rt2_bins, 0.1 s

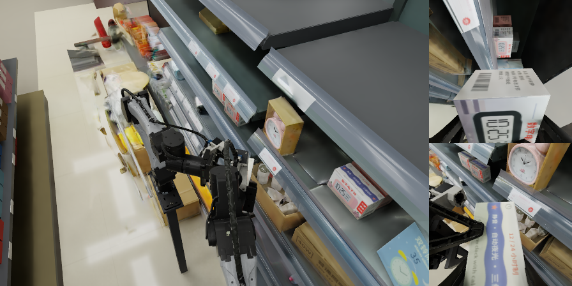R 152 -11 207, 57 66 -49, 76 -65 1, 52. L 155 32 183, 77 -64 -1, 0 -2 100, 77. Camera -91 -382 823, 28 62 -73, 91 -41 0

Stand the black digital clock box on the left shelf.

0 128 128 128 128 128 128 155 128 128 128 128 128 128 97
